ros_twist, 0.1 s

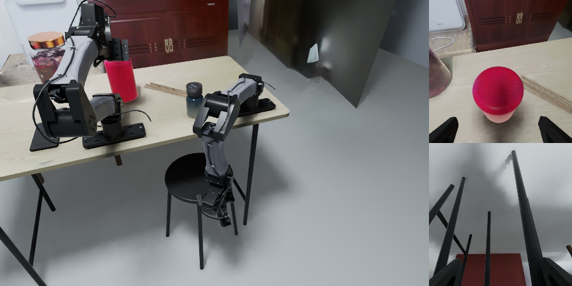R -137 -48 -318, 35 4 -94, -4 100 3, 91. L 199 200 212, 84 -21 -49, -24 -97 0, 92. Camera -816 203 565, 74 -28 -62, -35 -94 0

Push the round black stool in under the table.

right_twist: {linear: {x: 0.118, y: -0.003, z: 0.007}, angular: {x: -0.01, y: -0.26, z: 0.04}}
right_gripper: {position: 0.092}
left_twist: {linear: {x: 0.000, y: 0.000, z: 0.000}, angular: {x: 0.00, y: 0.00, z: 0.00}}
left_gripper: {position: 0.092}
